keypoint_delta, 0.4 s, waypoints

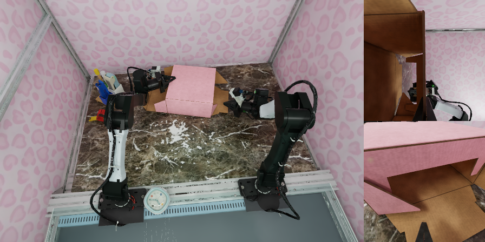R 209 819 602, -82 35 46, 49 -1 87, 0. L -64 745 719, 93 -1 36, -1 -100 0, 2. Camera 869, -2 85 52, 100 3 0

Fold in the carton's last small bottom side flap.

R522494547502507500502506500 L499511496501512501500503499
